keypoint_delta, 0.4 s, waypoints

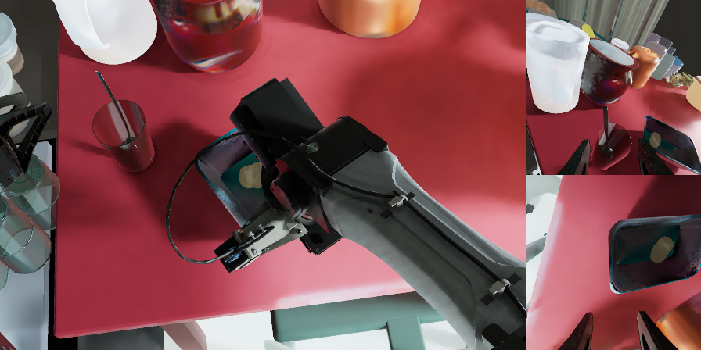R -4 745 311, -4 96 28, -56 -25 79, 41. L -320 669 414, 61 19 77, 78 -33 -54, 45. Camera 866, -7 90 43, 100 8 0

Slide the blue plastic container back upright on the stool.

R500481501496500507492491513 L500500500504498497497501502
